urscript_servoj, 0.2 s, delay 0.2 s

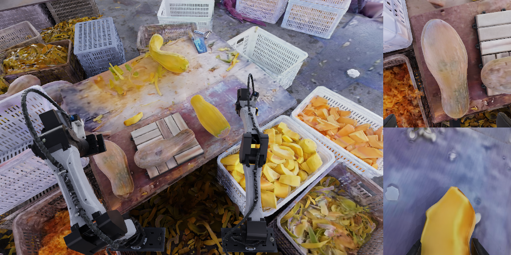R joints -3 160 146 -45 27 24, 630 -327 18, 43 -47 -77, -60 -78 14, 45. L joints 33 81 98 -82 5 11, 257 367 294, 40 15 -91, 35 -94 0, 93. Camera -80 -22 927, 56 3 -83, 1 -100 -3
servoj([-0.0499, 2.7985, 2.5428, -0.7816, 0.4677, 0.4253]) # right
rq_move(131) # right
servoj([0.5680, 1.4103, 1.7043, -1.4353, 0.0944, 0.1976]) # left
rq_move(0) # left

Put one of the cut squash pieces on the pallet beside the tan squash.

servoj([-0.0431, 2.7102, 2.5219, -0.7673, 0.4843, 0.4353]) # right
rq_move(146) # right
